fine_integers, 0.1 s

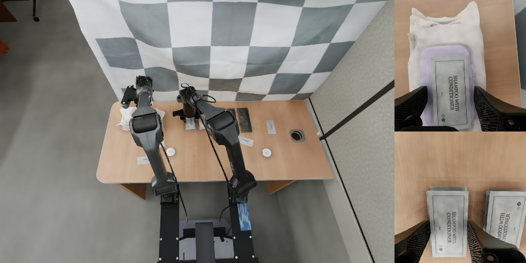R 363 63 23, -2 -1 -100, 5 -100 1, 45. L 372 300 88, -4 25 -97, 99 -11 -7, 60. Camera -174 29 940, 46 0 -89, -1 -100 0
36309,6327,2344,31348,821,-287,4543,37212,29965,8758,-21866,-19327,-2072,5984

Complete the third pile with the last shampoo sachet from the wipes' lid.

36311,6328,2344,31348,821,-286,6054,37192,29870,8669,-21966,-19242,-1962,3914
